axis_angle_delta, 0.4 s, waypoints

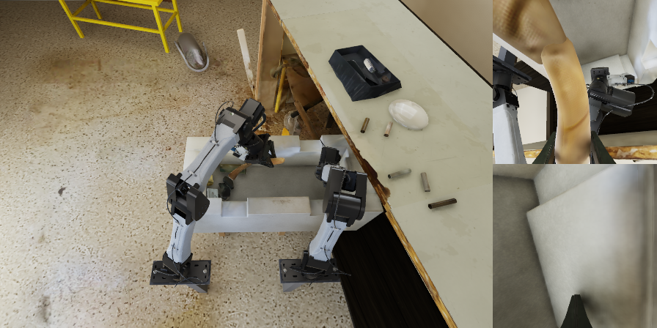R 352 -422 208, 18 -68 -71, -16 -73 67, 0. L 310 -95 440, -14 -62 -77, 94 -34 10, 30. Camera -149 -1 1181, 52 -1 -86, -1 -100 0

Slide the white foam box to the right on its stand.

right position: 0.0 -0.1 0.4; rotation: -0.89 0.02 -0.45 1.1
left position: 0.1 0.1 -0.2; rotation: 0.70 0.54 0.48 0.7; gripper: 1.1
